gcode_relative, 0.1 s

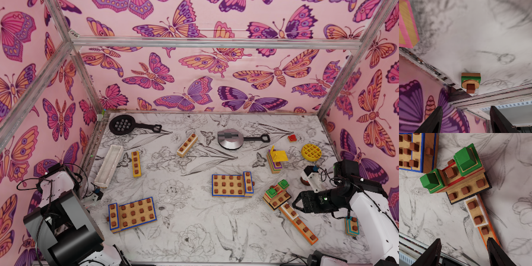R 200 -289 120, 23 35 -91, 16 -94 -32, 56. L 139 493 66, -29 22 -93, -55 -84 -3, 58. Camera -116 71 879, 64 -1 -77, 0 -100 1

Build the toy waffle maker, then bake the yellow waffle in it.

T1 G91 G1 X-4.1 Y-1.0 Z-9.4 A-2.6 B-3.9 C4.1 S57.5
T2 G91 G1 X0.0 Y0.0 Z0.0 A0.2 B0.2 C-0.1 S57.4
